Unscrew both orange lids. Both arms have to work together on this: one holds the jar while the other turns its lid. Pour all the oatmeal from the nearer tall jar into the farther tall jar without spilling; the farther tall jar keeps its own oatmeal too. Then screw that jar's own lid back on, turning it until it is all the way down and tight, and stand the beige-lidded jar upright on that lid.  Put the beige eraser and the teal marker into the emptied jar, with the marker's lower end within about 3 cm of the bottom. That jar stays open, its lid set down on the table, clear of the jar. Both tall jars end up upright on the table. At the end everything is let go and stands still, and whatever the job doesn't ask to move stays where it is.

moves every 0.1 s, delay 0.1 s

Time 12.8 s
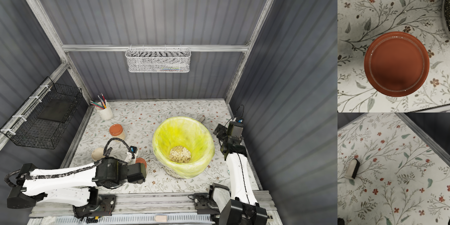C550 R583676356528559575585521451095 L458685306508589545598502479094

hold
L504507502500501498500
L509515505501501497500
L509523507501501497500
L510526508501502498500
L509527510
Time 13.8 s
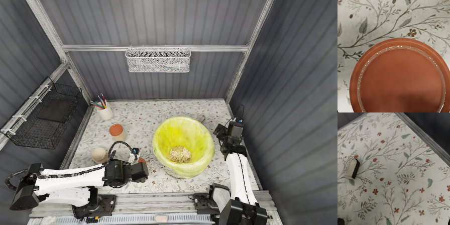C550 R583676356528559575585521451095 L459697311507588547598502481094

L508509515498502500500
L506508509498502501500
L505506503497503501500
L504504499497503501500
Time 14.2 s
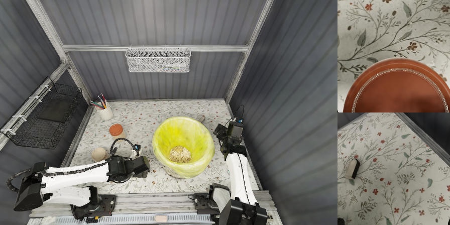C550 R583676356528559575585521451095 L460699316507588547598502482094

L504503498497503500500
L504503498497502500500
L504503498497502500500
L504503498498502500500
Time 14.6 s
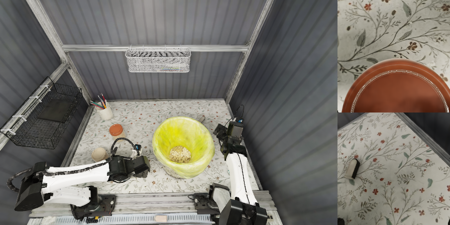C550 R583676356528559575585521451095 L460699316507588547598502481094

L503501499
L503499499
L502499500
hold
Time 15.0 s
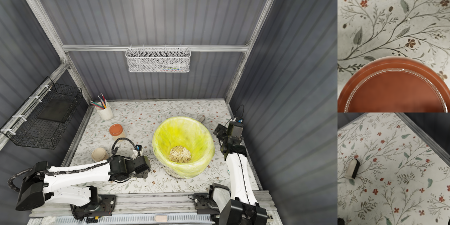C550 R583676356528559575585521451095 L461700315508589545598502479094

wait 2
L502499504
L504499507
L504499507
L504497505
L504496502
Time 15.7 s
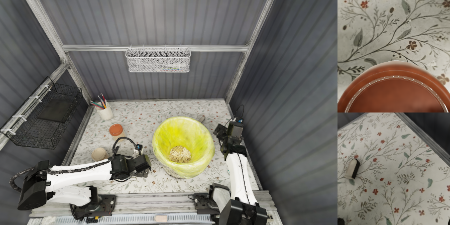C550 R583676356528559575585521451095 L461701317507589545598503480094

L503495502
L503496502
L503496502
L502496501
L501498501
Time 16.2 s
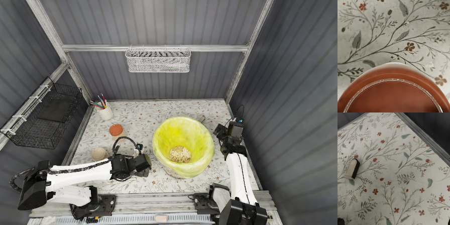C550 R583676356528559575585521451095 L461700317508589545598502479094

hold
hold
hold
L500499500500500500477
L500499500500500500477
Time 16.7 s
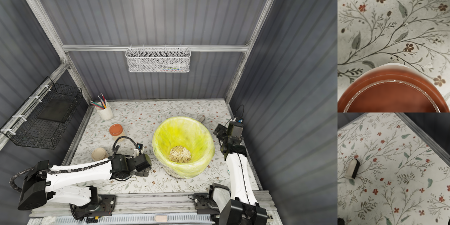C550 R583676356528559575585521451095 L461700317508589545598502479090

L501500499500500499486
L501499500500500499486
L500499500500500500486
R498495495499505509500 L500491499499502500490
R497490490498511518500 L500483498499504501490
R494470489500514520500 L495481497499509501490
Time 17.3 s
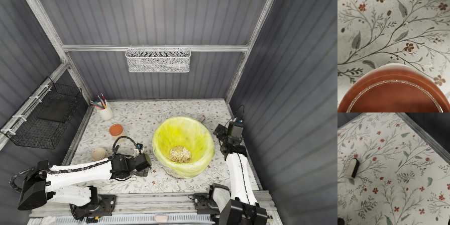C550 R583676356528561574583523450095 L461700317508589544598502478086

R491454489503514519500 L490480499501513501490
R479443486504507510500 L476485498500521501490
R467439482504500503500 L465492496500527502490
R453440475504490493500 L450500494500531502490
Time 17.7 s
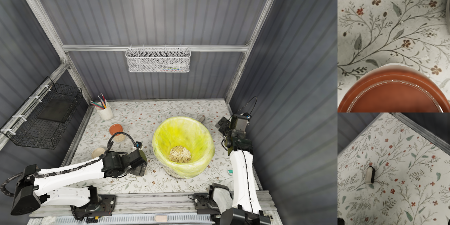C550 R579659355525560576575538445095 L458694317514590541594500467086

R449442471505484485500 L443505493500535502490
R444453467505477479500 L446503496501532501490
R442459466506473476500 L454501499503530500490
R442466465507469475500 L468501501503524500490
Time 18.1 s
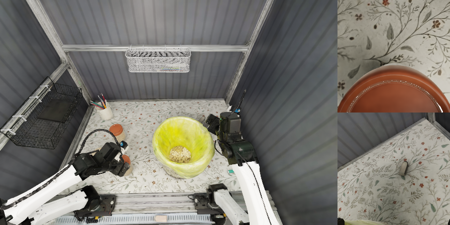C550 R556640347509549587590533472095 L437694318522590538586500449086

R442468464509467475500 L477503503503519499490
R443473463511466477500 L491510499502516499490
R442478462512466478500 L501516497501513498490
R443484459513467478500 L507514496500511497490
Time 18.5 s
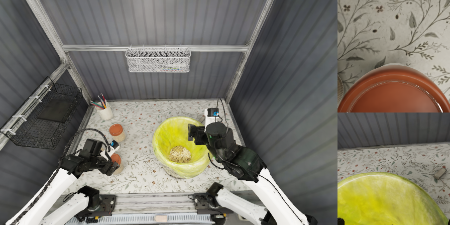C550 R531630334477541588597515519095 L426695319524590536581502441086

R444487458514469479500 L510506500502507496490
R444496458516473477500 L509499505504504496490
R444504458518476476500 L508498506504503496490
R446512455521480476500 L508498506504503496490
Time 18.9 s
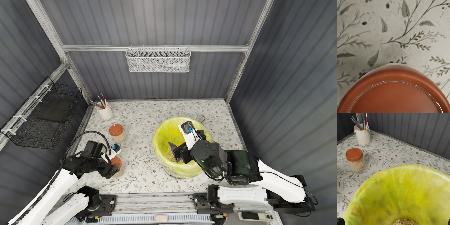C550 R508628317447538576580492559095 L426698317525591532577501437086

R448517454524484477500 L508498505504503496490
R450525453528489479500 L507498505503502496490
R452529452530492481500 L505498503502501497490
R454535452530496486500 L504499502
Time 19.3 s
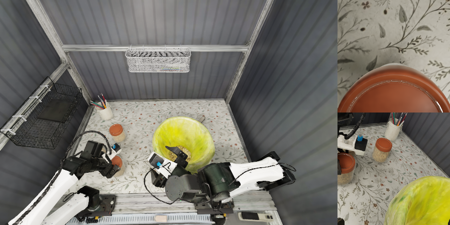C550 R489637298438537569556460573095 L427698318528590534576501435086

R456537452529498491500
R458542457524501499500
R457546460520503504500
R456552472510507512500
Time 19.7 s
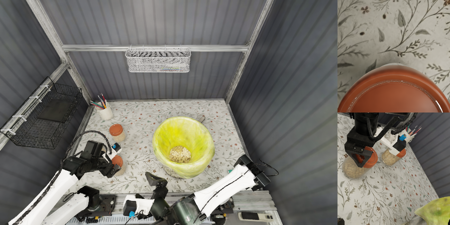C550 R473655280437529572540433562095 L428698318529589535576501435086

R454556480503509518500
R452556497493511526500
R451554509486512531500
R451548528480513537500
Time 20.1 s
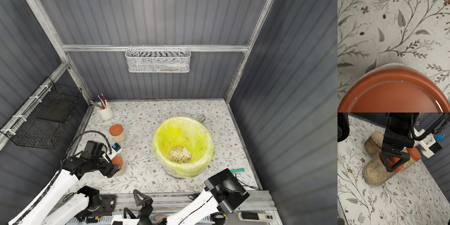C550 R458679273438521576548434558095 L428698318529589535576500435086

R451545538477513541500
R457542547477510543500
R462540551479508542500
R470531548483506538500
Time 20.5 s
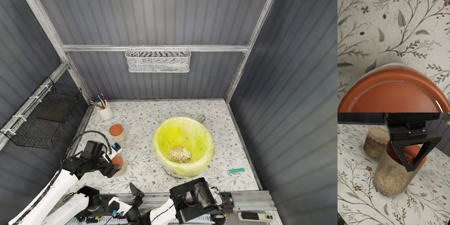C550 R444697288445517582573463557095 L428698318529589535576500435086

R475524543486505533500
R479515530490502526500
R480510521493501520500
R487505510496500514500
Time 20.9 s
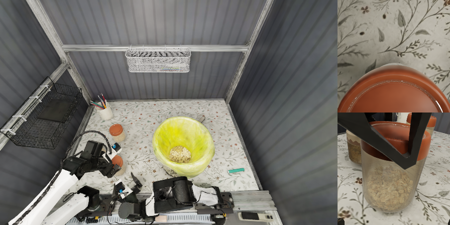C550 R439708303448513584584489553095 L428698318529589535576500435086

R491503503498499509500
R495501499499499505500
R496502499499499503500
R497503499
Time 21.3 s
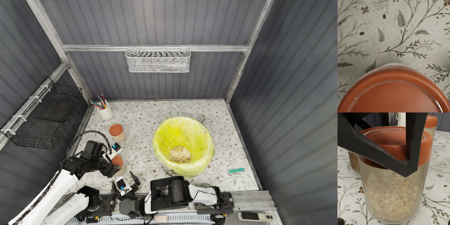C550 R436708305447510584584498554095 L428698318529589535576500435086

R497504500
R498504500
R499504500
R500503500
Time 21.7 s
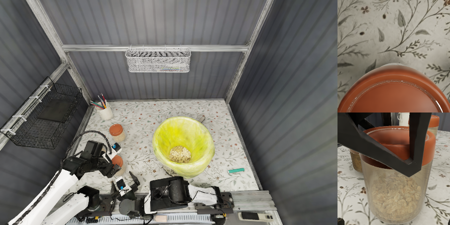C550 R436708305446510584584498554095 L428698318529589535576500435086

hold
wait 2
L499502500
L500503501
L500505501
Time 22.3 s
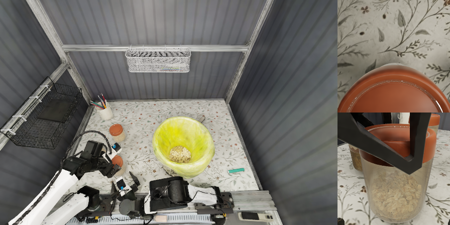C550 R436709305446510584584499554095 L428698318529589535576500435086

L500506502
L500506502
L500506503
L500503503502500500514
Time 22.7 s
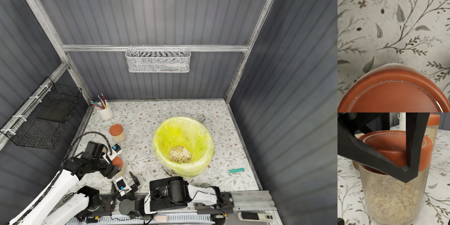C550 R436709305446510584584499554095 L428700317529590533576500435086

L500503503502500500510
L500503502501500500508
L499504499
L498506497
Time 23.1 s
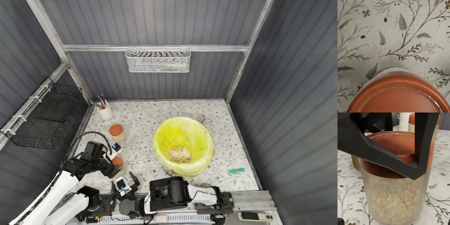C550 R436709305446510584584499554095 L428699319530588537576501435094

L498507496497500501500
L496507495492493504500
L494506494486485506500
L493503495483481508500
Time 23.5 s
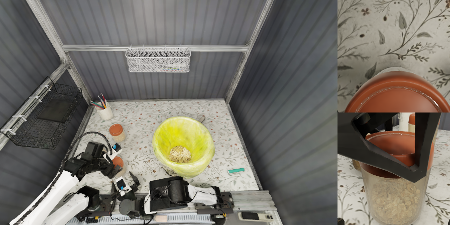C550 R436709305446510584584499554095 L429700318529589535577500436094

L492496498484478508500
L493491500486478508500
L493491499486479509500
L492493497485479509500
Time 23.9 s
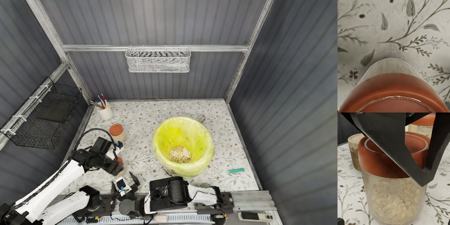C550 R436709305446510584584499554095 L429701318519596523587495450094

L492493496484479510500
R495501507501501500500 L492493496484480510500
R490501513 L492492495484480510500
R486503519502502500500 L493492497486483510500
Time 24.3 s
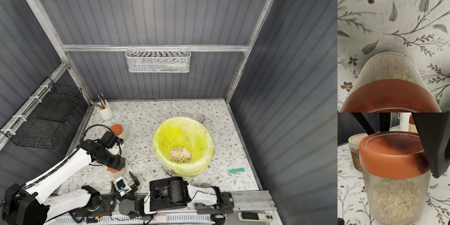C550 R435709305446509584584499554095 L430700319509599510594495467094

R486504525502503500500 L493493498487485509500
R486505526503503500500 L493494497491490508500
R486506525503503500500 L492495495494494506500
R487506522503503500500 L492494493496496505500
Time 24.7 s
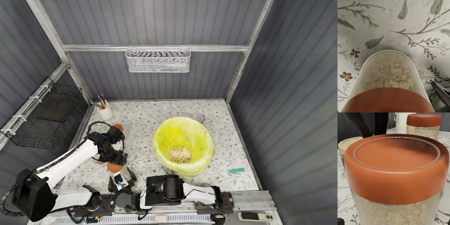C550 R430711313450507586586500550095 L430699321504600502598496479094

R489505519502502500500 L493494494497498505500
R493503512 L493494495498498504500
R497501505 L493494495498499504500
R498499501 L494496496498499504500
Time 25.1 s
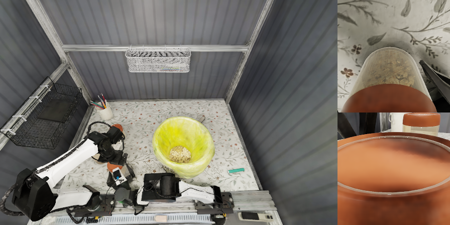C550 R427713319453506588588501547095 L430699320503600500598498481094

L495497497498500503500
L497499498
L498500499
hold
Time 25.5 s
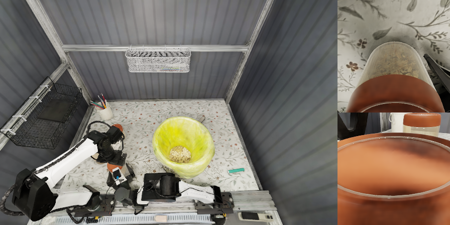C550 R427713319452506588588500548095 L428698319500600499598500482094

hold
hold
hold
R501500499 L502500500
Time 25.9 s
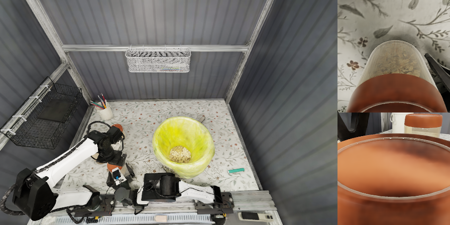C550 R427712319452506588588499548095 L428698319499600498598500482094

R502500499 L502500499
R502500499500500500476 L502500500501500499477
R502500499500500499476 L502500500501500499477
R502501499500501499486 L501500500501500500486
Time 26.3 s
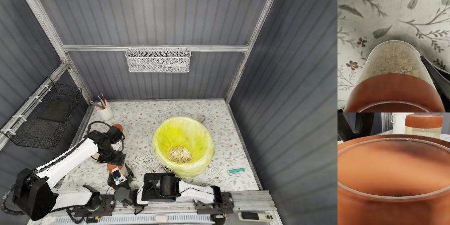C550 R427712319452505587588500548084 L428698319499600498598500482086

R502501500500501499487 L501500500501500500487
R502501500500501499487 L501500500501500500487
R502501500
R502502500 L501500500501489500490
R502503500 L501500500501478499490
R502502501 L500501500500466499490
R502502501 L499501500500456499490
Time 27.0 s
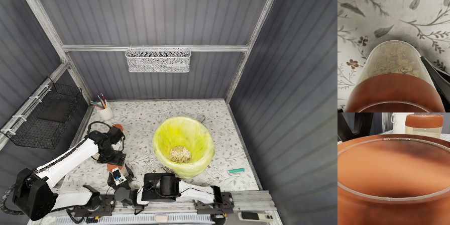C550 R427712319451505587587500549084 L428698319498600499599501488085

R503503501 L499501500500451499490
R502503501 L500501499500449499490
R502503501 L500501499501449498490
R502502500 L499501499501449498490
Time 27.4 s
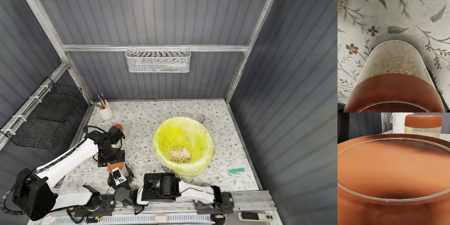C550 R427712319452505588588501548084 L428698319498600499596502529085

R501503500 L499501499500450498490
R500503500 L499501498500450498490
R500502500 L498501498500453498490
R499502499 L499501498500455498490
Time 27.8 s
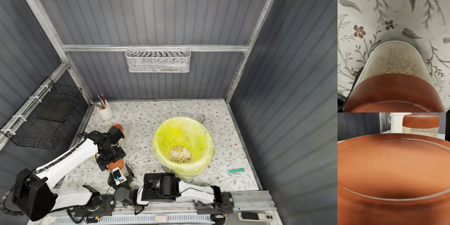C550 R427712319453505588588500547084 L428698319498600499573502568085

R499502499 L499501498500463498490
R499502499 L499501498500470498490
R499502499 L499502498500481498490
R500502499 L499502499500488498490
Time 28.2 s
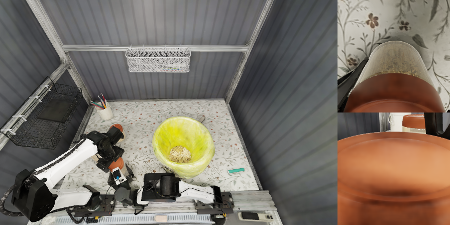C550 R427712319453505588588500547084 L427697319498600499548501588085

R500502500 L500503499500493498490
R500502500 L500503499500495498490
R500502500 L500503499500496498490
R500502500 L500503499499497498490
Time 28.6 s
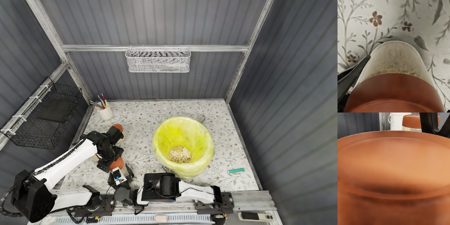C550 R427712319453505588588500547084 L427697319499600500542501591085

R500502500 L500503499
R500502500
R500502500
R500502500
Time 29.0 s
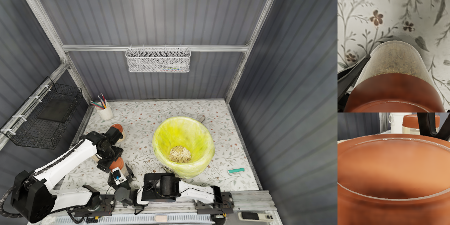C550 R427712319453505588588500547084 L427698319500600499540500592085

R500502500
R500502499 L498494498499500501490
L497487496498500502490
L499481498499501501490
L500474500500501500490
L503477508
L506481515
